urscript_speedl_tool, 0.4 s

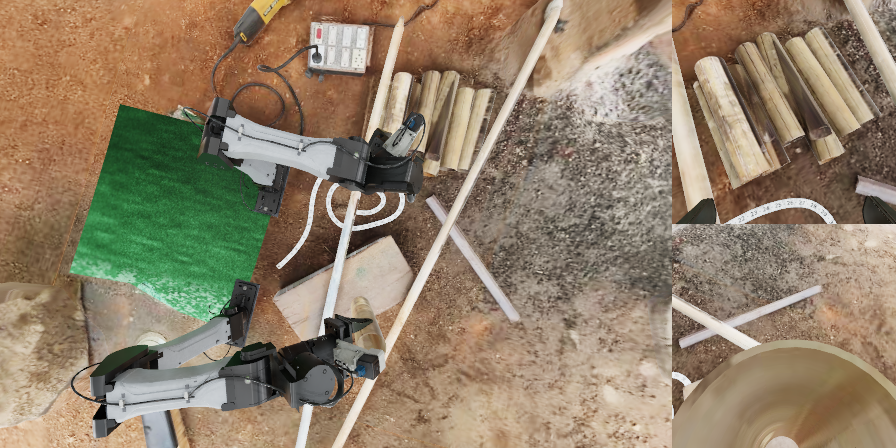R 72 562 -213, 86 50 8, 8 2 -100, 57. L 166 614 219, 55 59 58, 77 -10 -63, 82. Camera 957, 0 100 5, 100 0 0

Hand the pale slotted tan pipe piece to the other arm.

speedl(in_tool([0.000, 0.000, 0.000, 0.00, 0.00, 0.00]), a=5) # right
rq_move(208) # right
speedl(in_tool([0.021, -0.001, 0.092, 0.35, -0.20, -0.15]), a=5) # left
rq_move(33) # left
